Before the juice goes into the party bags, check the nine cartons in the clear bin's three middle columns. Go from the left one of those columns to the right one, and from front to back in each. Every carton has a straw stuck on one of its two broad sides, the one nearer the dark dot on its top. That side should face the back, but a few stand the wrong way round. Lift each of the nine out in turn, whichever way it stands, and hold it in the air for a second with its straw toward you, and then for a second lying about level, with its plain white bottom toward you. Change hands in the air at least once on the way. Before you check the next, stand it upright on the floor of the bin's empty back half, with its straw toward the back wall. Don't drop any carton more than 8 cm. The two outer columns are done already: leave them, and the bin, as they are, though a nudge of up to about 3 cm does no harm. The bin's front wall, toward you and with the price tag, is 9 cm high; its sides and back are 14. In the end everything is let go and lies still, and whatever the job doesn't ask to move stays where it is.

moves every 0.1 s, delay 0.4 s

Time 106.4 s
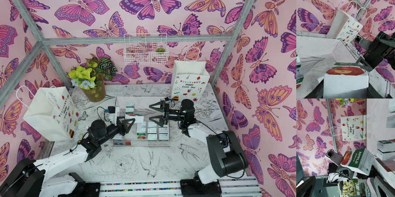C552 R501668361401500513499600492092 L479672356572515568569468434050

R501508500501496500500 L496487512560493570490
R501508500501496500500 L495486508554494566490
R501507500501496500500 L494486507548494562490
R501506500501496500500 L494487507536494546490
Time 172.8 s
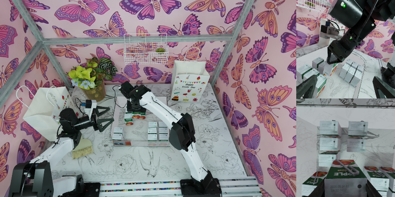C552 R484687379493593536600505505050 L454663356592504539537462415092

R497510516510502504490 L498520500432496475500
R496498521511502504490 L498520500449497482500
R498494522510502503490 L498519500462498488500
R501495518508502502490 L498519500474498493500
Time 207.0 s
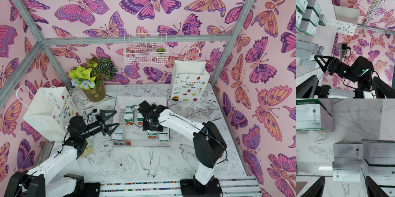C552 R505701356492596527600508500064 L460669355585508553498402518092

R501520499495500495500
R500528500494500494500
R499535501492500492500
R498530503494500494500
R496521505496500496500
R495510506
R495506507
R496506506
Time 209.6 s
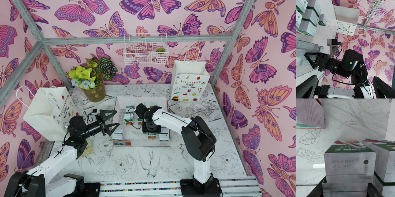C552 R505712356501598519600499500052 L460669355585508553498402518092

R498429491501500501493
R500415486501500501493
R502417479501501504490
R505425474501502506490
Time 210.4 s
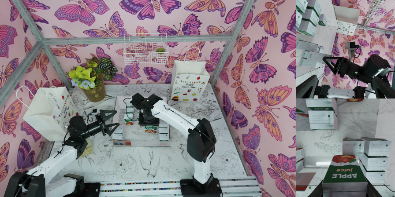C552 R501688356498598521600502502050 L460669355585508553498402518092

R460470508502505567490
R450463513503502572490
R447455513503499575490
R448448512504496578490
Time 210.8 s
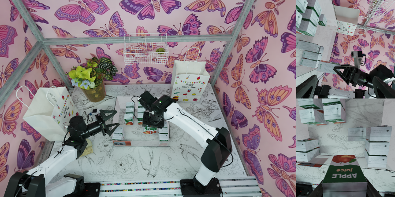C552 R502681349475595519597526497050 L460669355585508553498402518092

R457442509505494574490
R466437507506492573490
R476438503508491562490
R484444500508490552490
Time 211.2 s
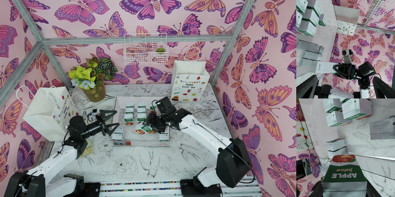C552 R496685350431570520567572482049 L460669355585508553498402518092

R491451495509490540490
R495454492510491530490
R497453491512492521490
R498456492513494515490
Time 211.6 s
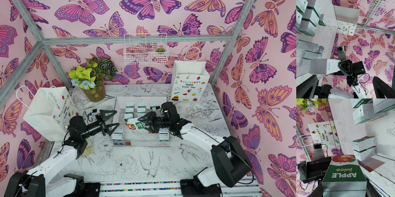C552 R488682353408534521529593477049 L460669355585508553498402518092

R500465493512495511490
R501471493510496509490
R501475493509497508490
R501478494509498506490
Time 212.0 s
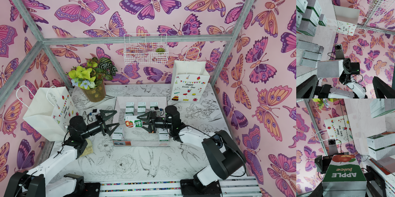C552 R486678354403513518509597476050 L460669355585508553498402518092

R501482496508499505490
R501484498507499504490
R501490499505500502490
R501496500
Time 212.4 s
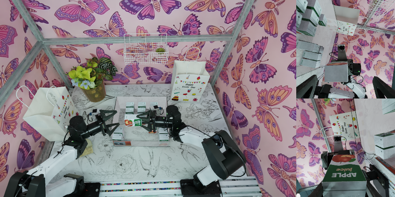C552 R485675353402508516504598479050 L460669355585508553498402518092

hold
R500502501
R500504502
R500504502
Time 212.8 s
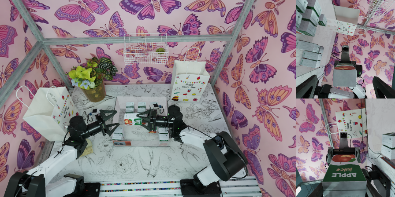C552 R485670352401502515500599486050 L460669355585508553498402518092

R500504502
R500503502
R500503501
R500503501
R500503501
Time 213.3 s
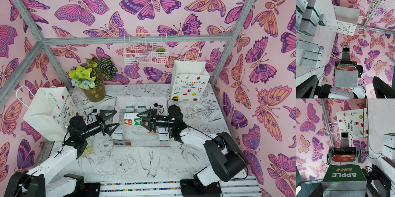C552 R485670352401502515500599486050 L460669355585508553498402518092

R500502501
hold
hold
hold
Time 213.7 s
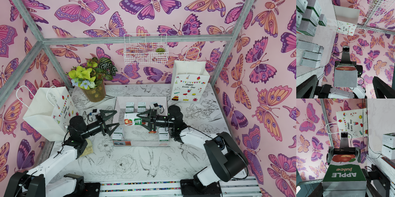C552 R485670352401503515501599486050 L460669355585508553498402518092

hold
L504500500500501500495
L507500500500501500495
L521499499500501500492
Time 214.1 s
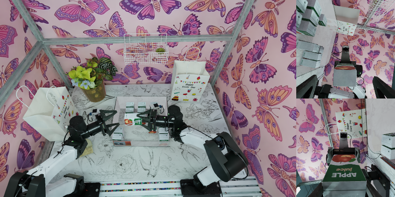C552 R485670352401503515501599486050 L460669355585508553498402518092

L534497498501502499492
L540494499501501499492
L538491504502499498492
L524485508503497498492
L513486509503497498492
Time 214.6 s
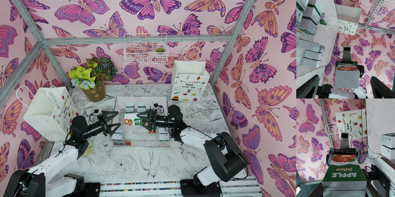C552 R485670352401503515501599486050 L464670354586509551499402519083

L503488508502496498492
L502489506502497498492
L501490506502498498492
L501491505501499498492
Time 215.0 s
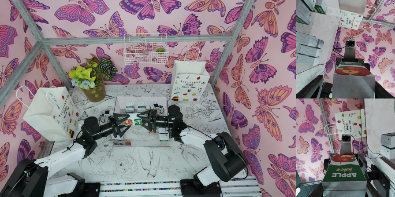C552 R486671352401504515501599485050 L476671353587510547501402520071

L501493504501499499492
L501494504500499499492
L501496503500499499492
L501497502500500500492
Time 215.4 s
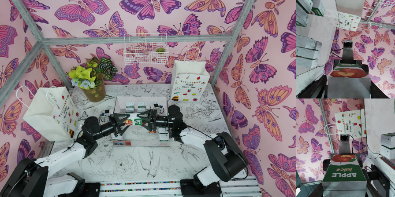C552 R486671352401504516501599485050 L476670354586509549500402518059

L501497502500500500495
L501497501500500500492
L500498501500500500495
L500498500500499500495
